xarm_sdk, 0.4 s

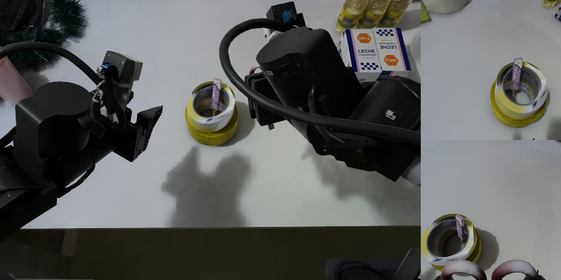R 309 -105 245, 75 16 -64, 22 -98 2, 60. L 293 96 215, 73 -47 -50, -55 -84 0, 51. Camera 9 -7 699, 41 0 -91, -5 -100 -2
right.set_servo_cartesian([308.8, -105.4, 245.1, 178.4, -50.2, 14.0])
right.set_gripper_position(556)
left.set_servo_cartesian([292.5, 96.1, 215.3, -179.7, -59.9, -33.4])
left.set_gripper_position(468)

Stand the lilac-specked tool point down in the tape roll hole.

right.set_servo_cartesian([301.8, -58.0, 251.4, 178.5, -52.9, 15.3])
right.set_gripper_position(180)
left.set_servo_cartesian([257.7, 130.6, 244.0, -180.2, -59.2, -40.4])
left.set_gripper_position(497)
